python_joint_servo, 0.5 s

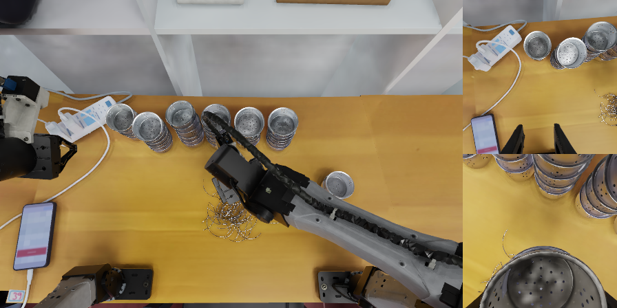R joints 55 99 73 -39 12 25, 259 4 116, 40 21 -89, 47 -88 0, 76. L joints 5 69 88 -80 4 8, 256 321 296, 49 -2 -87, -6 -100 -1, 33. Camera 99 11 699, 35 0 -94, 1 -100 0
right.servo_j([0.968, 1.723, 1.269, -0.689, 0.213, 0.429])
right.gripper.move(0.076)
left.servo_j([0.091, 1.202, 1.530, -1.388, 0.071, 0.131])
left.gripper.move(0.033)

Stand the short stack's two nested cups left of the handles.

right.servo_j([1.077, 1.898, 1.475, -0.723, 0.242, 0.455])
right.gripper.move(0.070)
left.gripper.move(0.034)
